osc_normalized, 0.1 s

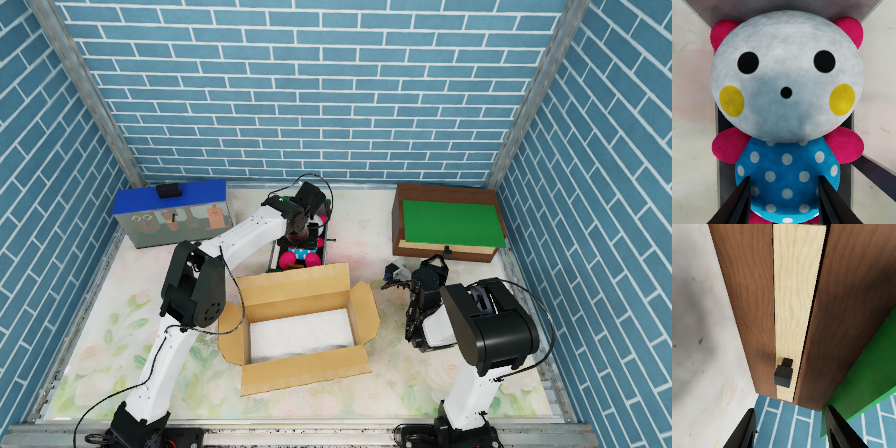R 392 -332 80, 87 -43 -24, 27 0 96, 46. L 482 24 58, 40 -3 -91, -7 -100 0, 45. Camera -132 -48 875, 64 -2 -77, -1 -100 2

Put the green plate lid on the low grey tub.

[-0.004, 0.002, -0.013, 0.003, 0.007, 0.004, 0.03, 0.000, 0.000, 0.000, 0.000, 0.000, 0.000, 0.03]
